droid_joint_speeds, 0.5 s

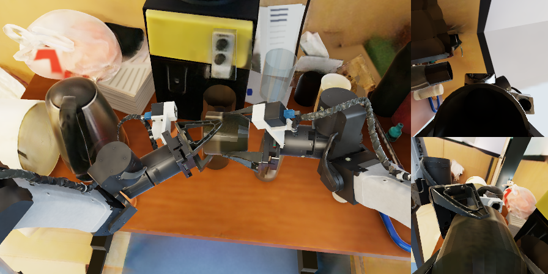R joints 20 75 38 26 -59 -24, 274 -60 252, 19 98 -10, 95 -16 25, 75. L joints -44 96 33 77 19 -86, 276 -34 251, 43 -88 22, -24 13 96, 75. Camera -84 -3 735, 59 -2 -81, -1 -100 1

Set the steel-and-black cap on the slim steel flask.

[0.00, 0.00, 0.00, 0.00, 0.00, 0.00, 0.64, 0.00, 0.01, 0.00, 0.01, 0.00, 0.00, 0.00]
